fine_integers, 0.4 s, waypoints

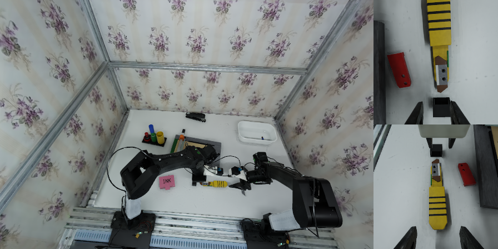R 210 -160 63, 0 78 -63, 100 0 0, 49. L 213 -7 66, -1 -24 -97, -100 1 1, 33. Camera -127 58 889, 65 4 -76, 7 -100 1
21036,-16019,6267,-16876,-16913,-8124,4923,21343,-690,6580,20859,-20978,2418,3270

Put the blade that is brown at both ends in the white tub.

21035,-16006,6272,-16867,-16902,-8125,4966,20694,-185,6227,21480,-21150,1913,3154
